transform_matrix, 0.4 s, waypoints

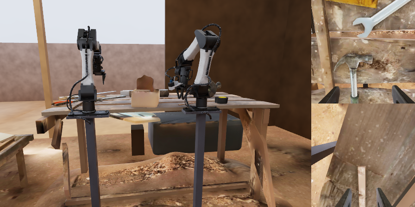R 172 -239 49, -7 16 -98, 91 41 0, 34. L 384 319 138, 19 0 -98, 0 -100 0, 70. Camera -1000 87 237, 97 -13 -19, -13 -99 -1
right matrix: -0.405 0.911 -0.070 0.172 0.897 0.411 0.161 -0.239 0.175 0.003 -0.984 0.049; gripper: 0.034
left matrix: 0.981 -0.003 0.195 0.384 -0.003 -1.000 0.002 0.319 0.195 -0.003 -0.981 0.138; gripper: 0.070

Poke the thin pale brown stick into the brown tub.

right matrix: -0.408 0.912 -0.051 0.169 0.904 0.411 0.116 -0.238 0.127 0.002 -0.992 0.046
left matrix: 0.981 -0.003 0.196 0.384 -0.003 -1.000 0.002 0.319 0.196 -0.003 -0.981 0.139
